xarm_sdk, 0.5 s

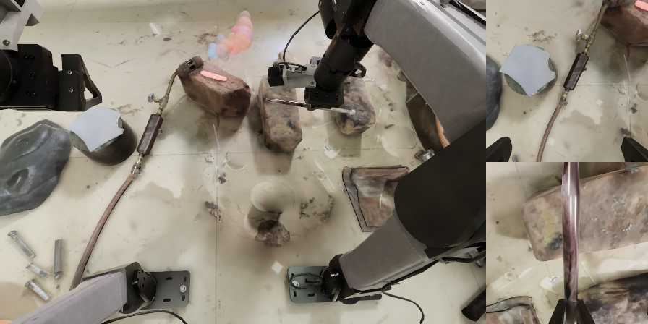R 376 -175 162, 14 3 -99, 98 -16 13, 10. L 281 256 304, 47 1 -89, 0 -100 -1, 92. Camera 54 1 555, 41 -3 -91, -3 -100 2
right.set_servo_cartesian([376.5, -175.2, 162.4, 172.5, -2.7, 81.1])
right.set_gripper_position(92)
left.set_servo_cartesian([280.8, 256.2, 304.2, -179.5, -27.7, -0.3])
left.set_gripper_position(850)

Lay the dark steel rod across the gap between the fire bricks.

right.set_servo_cartesian([463.4, -245.6, 120.6, 169.0, 0.2, 92.7])
right.set_gripper_position(0)
left.set_servo_cartesian([280.7, 256.1, 304.3, -179.5, -27.7, -0.3])
